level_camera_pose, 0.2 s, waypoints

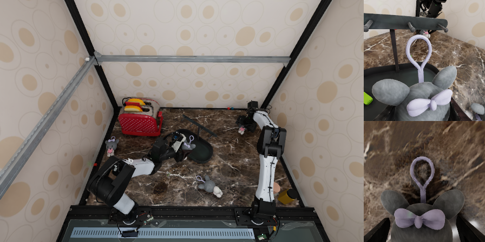R 456 872 697, 5 94 34, 84 14 -52, 88. L 42 756 449, 84 29 46, 51 -16 -84, 57. Camera 893, 1 76 65, 100 -2 0
R614718424505594534584514448088 L510689362584529546551484416057

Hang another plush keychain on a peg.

R614717425505594535584515448088 L515685365589513544546487412046
